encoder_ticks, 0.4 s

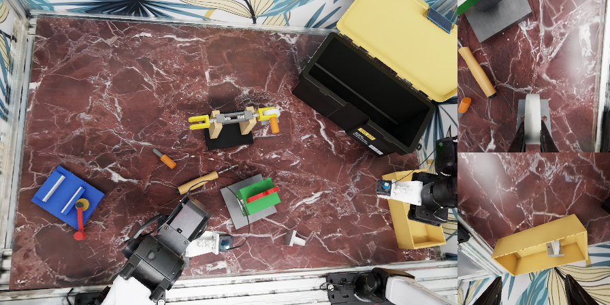R joints -10 76 66 -79 14 -84, 202 -382 155, -5 -24 -97, 96 -29 2, 64. L joints -39 60 45 -60 3 54, 152 170 109, 15 -21 -97, -98 6 -17, 14. Camera 153 197 857, 23 -18 -96, -4 -98 17
1934,2915,2803,1144,2207,1097,64,1607,2726,2555,1370,2086,2667,14

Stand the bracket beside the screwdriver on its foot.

2265,2795,2730,1104,2053,1521,65,1789,2624,2331,1830,2452,2491,0
